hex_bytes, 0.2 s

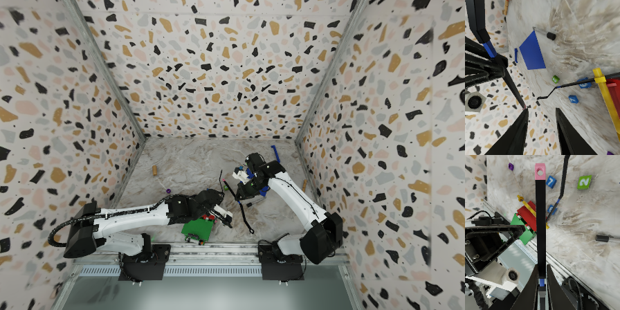R 48 678 320, -54 83 -10, 75 54 40, 12. L -32 698 330, 47 64 61, -52 76 -40, 41. Camera 872, 3 76 64, 100 -4 0

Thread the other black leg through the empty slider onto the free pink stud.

8008008007FF801807FFF7F680A8037F37FE81490F
